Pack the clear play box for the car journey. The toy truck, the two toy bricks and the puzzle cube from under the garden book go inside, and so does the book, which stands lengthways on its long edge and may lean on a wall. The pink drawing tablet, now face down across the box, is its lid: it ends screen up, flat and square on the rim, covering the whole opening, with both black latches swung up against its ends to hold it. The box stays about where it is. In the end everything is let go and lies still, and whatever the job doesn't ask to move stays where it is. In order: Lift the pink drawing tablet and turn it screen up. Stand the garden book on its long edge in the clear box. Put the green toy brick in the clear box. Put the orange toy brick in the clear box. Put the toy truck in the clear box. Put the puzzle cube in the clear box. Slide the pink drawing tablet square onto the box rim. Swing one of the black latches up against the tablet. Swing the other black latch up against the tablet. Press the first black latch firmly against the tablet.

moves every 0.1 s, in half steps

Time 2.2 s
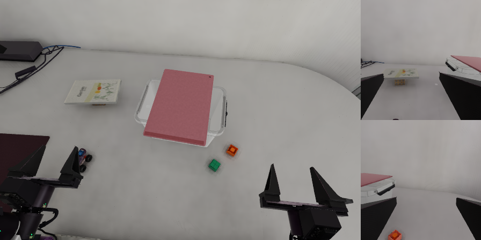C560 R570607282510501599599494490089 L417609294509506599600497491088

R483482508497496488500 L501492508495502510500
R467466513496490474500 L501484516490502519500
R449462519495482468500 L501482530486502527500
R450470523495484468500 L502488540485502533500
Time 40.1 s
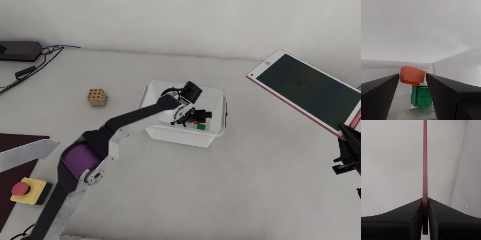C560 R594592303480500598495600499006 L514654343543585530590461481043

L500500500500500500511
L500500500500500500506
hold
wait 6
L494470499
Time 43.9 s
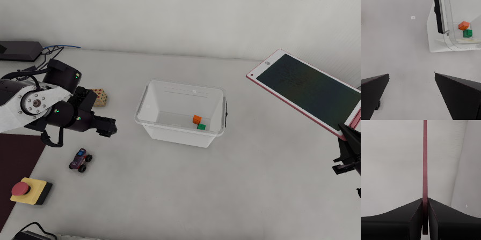C560 R594592303480500598495600499006 L438616312520595523595487471073

L456520480
L456520480500498502500
L446524479500502504500
L433532472499500506500
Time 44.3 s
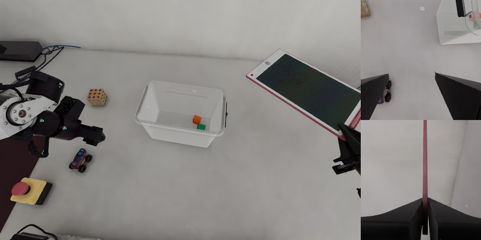C560 R594592303480500598495600499006 L428621309518596523595489470074

L458522482
L456522480498498504500
L446526479501502506500
L433532472499498506500
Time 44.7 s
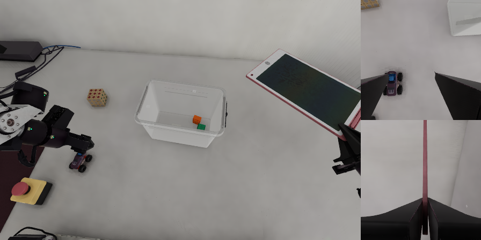C560 R594592303480500598495600499006 L418625305515596522595492469074

L458522480
L460526481500498502500
L456530482502502504500
L450534474498498504500
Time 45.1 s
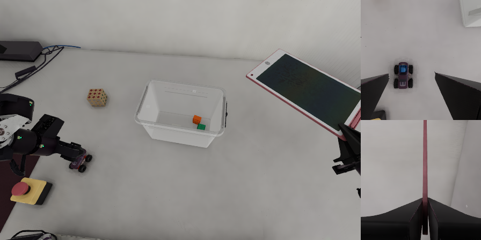C560 R594592303480500598495600499006 L411629302513597522595494469074

L464526479
L477526488500498502500
L485526493
L489526493
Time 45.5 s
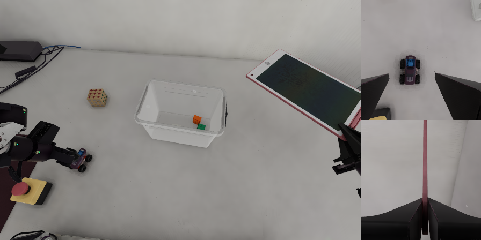C560 R594592303480500598495600499006 L405634300512597523595496470074

L491522493498500502500
L493520493
L493518495
L492518495
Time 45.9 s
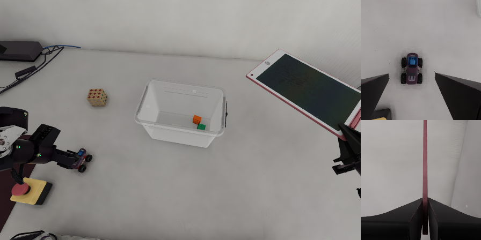C560 R594592303480500598495600499006 L404637299511597522595496470074

L492518495
L493516495
L498510496
L500506498
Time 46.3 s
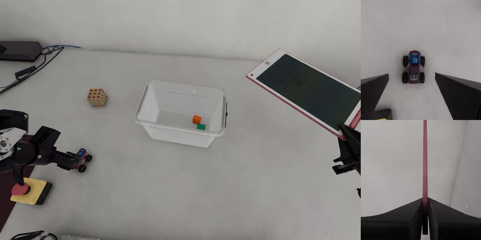C560 R594592303480500598495600499006 L403639299511597522595496470074

hold
hold
hold
hold
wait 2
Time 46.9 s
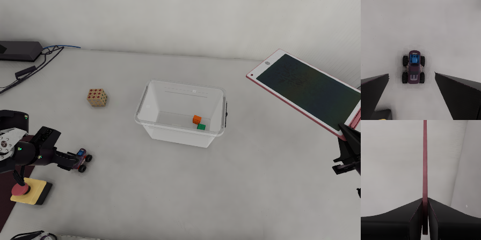C560 R594592303480500598495600499006 L403640298511597522595496470074

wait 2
L502516502500502502500
L505532506
L504544504498504500500
L504548502
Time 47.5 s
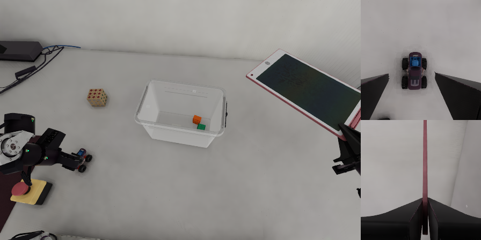C560 R594592303480500598495600499006 L403645300511597523595497469074

L506548503
L506546503
L504530500496502500460
L502514496496502500460
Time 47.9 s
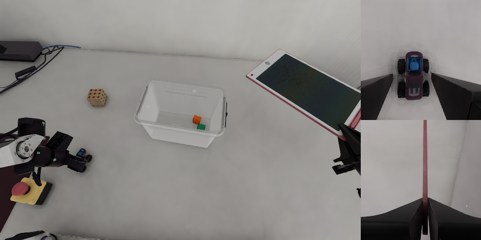C560 R594592303480500598495600499006 L404652301511597522594496467051

L500502498500500500460
L500500500500498500460
L500500500500500500464
L500500500500500500464
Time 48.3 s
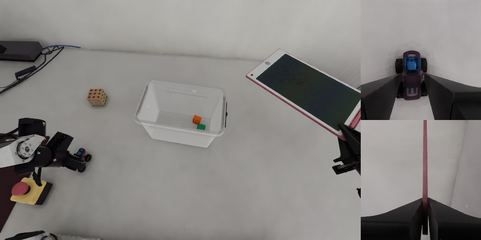C560 R594592303480500598495600499006 L404652301511597521594496467037

L500498500500498500465
L500476500
L500456500
L499434508
L497424514506500501490
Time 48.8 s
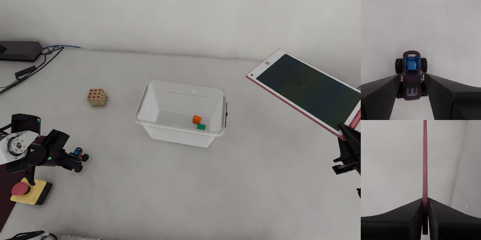C560 R594592303480500598495600499006 L405645299512597519594495467037

L497420512506500501490
L497420512506500501490
L497448510506500501490
L497474510
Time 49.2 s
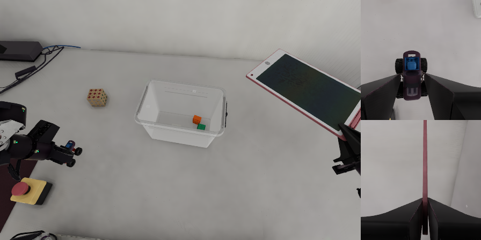C560 R594592303480500598495600499006 L404634301511597521594496467037

L500492504
L500496502
L498496504
L498496504
hold
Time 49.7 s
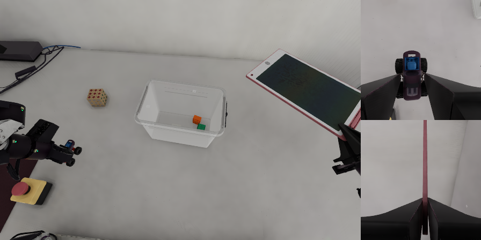C560 R594592303480500598495600499006 L404634301511597522594497467037

hold
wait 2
L511468507
L522436516
L548420538
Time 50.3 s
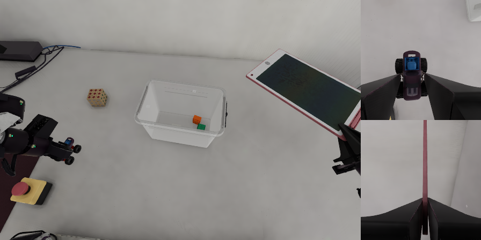C560 R594592303480500598495600499006 L406629301512597519594495468037

L567422550506502497490
L572442548504504498490
L566458540
L563466535
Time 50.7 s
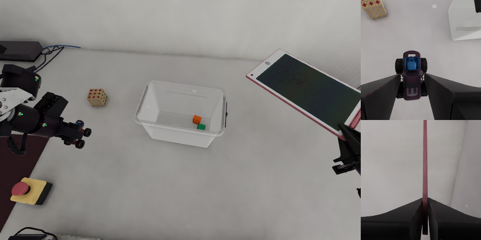C560 R594592303480500598495600499006 L419616310512597522595495468037

L542478522
L544480522500500500490
L552476525
L567468534502500500490
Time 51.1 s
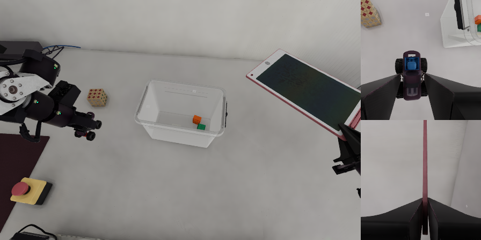C560 R594592303480500598495600499006 L427612314512597521595495470037

L544480524
L546482520500500502490
L554478523
L571472530500500502490
